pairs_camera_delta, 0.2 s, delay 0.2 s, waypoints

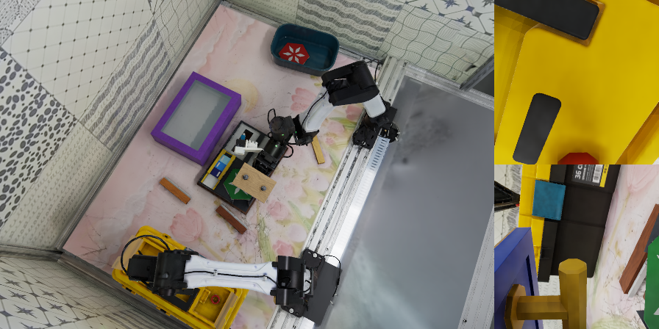R 20 50 1120, -54 83 -14, -11 10 99, 11. L -157 288 949, 0 31 95, 12 -95 30, 22. Camera 1189, 0 -31 -95

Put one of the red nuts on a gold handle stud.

R: position x=+0 y=-1 z=+0 rotation rx=+0.0 ry=-0.2 rz=+0.1 grip=-11 | L: position x=+20 y=-28 z=-22 rotation rx=+2.6 ry=-6.4 rz=-3.0 grip=-5
